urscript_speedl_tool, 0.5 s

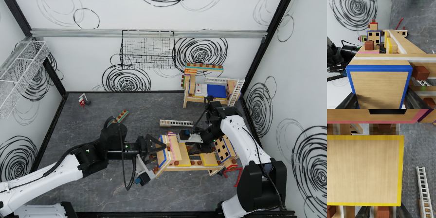R 112 706 371, -62 78 -10, -18 -1 98, 32. L -6 619 317, 91 36 19, -36 93 -6, 64. Camera 897, 1 77 64, 100 -1 0

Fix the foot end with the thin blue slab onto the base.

speedl(in_tool([0.000, 0.000, 0.001, 0.00, 0.00, 0.00]), a=5) # right
rq_move(255) # right
speedl(in_tool([-0.002, -0.001, -0.001, 0.01, 0.00, -0.01]), a=5) # left
rq_move(1) # left
